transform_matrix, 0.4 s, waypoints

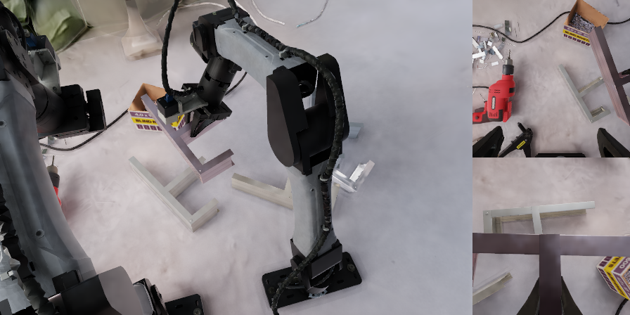R 338 6 163, -14 49 -86, 92 40 7, 15. L 270 201 313, 47 -2 -88, -2 -100 1, 93. Camera -123 31 712, 55 -15 -82, -26 -96 0
right matrix: -0.376 0.916 -0.144 0.338 0.774 0.395 0.494 0.006 0.510 0.074 -0.857 0.163; gripper: 0.015
left matrix: 0.884 -0.021 0.468 0.270 -0.014 -1.000 -0.017 0.201 0.468 0.008 -0.884 0.313; gripper: 0.093

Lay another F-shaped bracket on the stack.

right matrix: -0.435 0.860 -0.265 0.307 0.680 0.507 0.529 0.057 0.590 0.050 -0.806 0.125; gripper: 0.000
left matrix: 0.884 -0.020 0.468 0.270 -0.014 -1.000 -0.017 0.201 0.468 0.008 -0.884 0.313
